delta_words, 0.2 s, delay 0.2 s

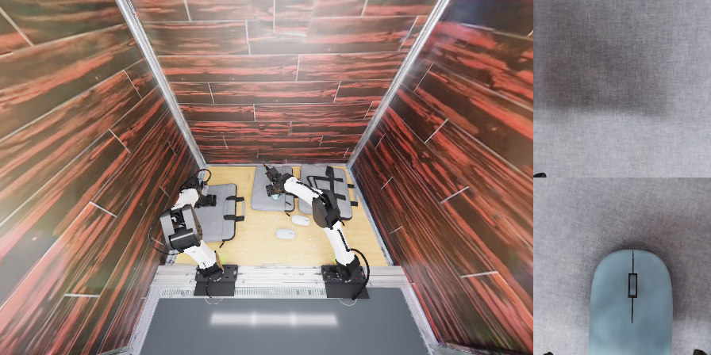R 45 827 561, -10 91 40, 96 -1 27, 79. L -368 818 466, -2 95 30, 100 0 8, 89. Camera 907, -1 78 63, 100 1 0

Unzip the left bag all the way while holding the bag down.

R left 65 up 38 near 83 tipleft 1 open 1 L right 0 tipaway 0 open 1
